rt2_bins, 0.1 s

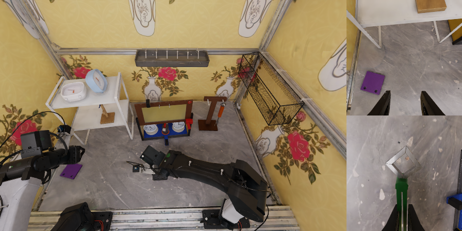R 201 8 86, 28 27 -92, 95 4 30, 11. L 236 345 215, 62 0 -78, 2 -100 1, 44. Camera -63 -63 801, 65 -2 -76, -2 -100 1

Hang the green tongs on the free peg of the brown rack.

0 135 111 137 144 119 113 245 128 128 128 128 128 128 133
